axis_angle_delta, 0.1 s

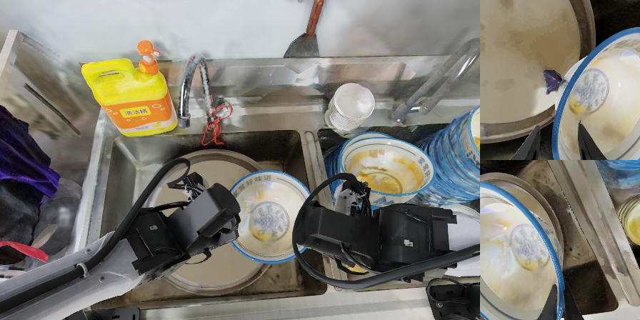R 149 -58 281, 27 12 -96, -47 -85 -24, 4. L 177 119 257, 25 -41 -88, 24 -85 47, 36. Camera 64 119 846, 41 -6 -91, -6 -100 4

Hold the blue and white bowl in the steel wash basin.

right position: -0.2 -0.3 -0.6; rotation: -0.84 0.54 0.00 1.0; gripper: 0.0
left position: 0.3 -0.1 -0.7; rotation: 0.12 0.61 0.79 0.7; gripper: 3.5
